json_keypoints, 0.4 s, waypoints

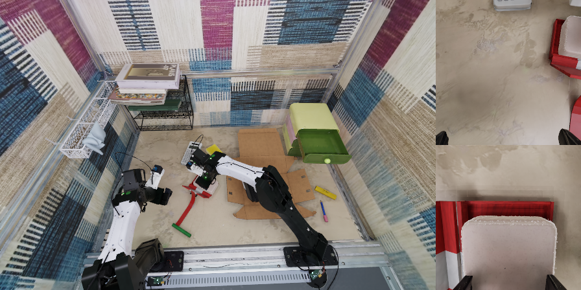R 337 121 36, 14 25 -96, 85 -52 -1, 59. L 262 312 115, 53 -20 -82, -34 -94 1, 94. Camera -109 46 883, 63 0 -78, -3 -100 -3
{"right": {"points": [320.7, 91.4, 151.1, 303.8, 141.7, 36.4, 371.1, 100.3, 35.6]}, "left": {"points": [198.4, 335.3, 213.6, 243.3, 258.2, 115.3, 281.6, 365.2, 114.5]}}

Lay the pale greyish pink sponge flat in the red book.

{"right": {"points": [321.5, 94.0, 161.0, 309.4, 146.2, 47.6, 372.1, 108.4, 47.2]}, "left": {"points": [198.6, 335.4, 213.6, 243.4, 258.2, 115.3, 281.7, 365.3, 114.5]}}
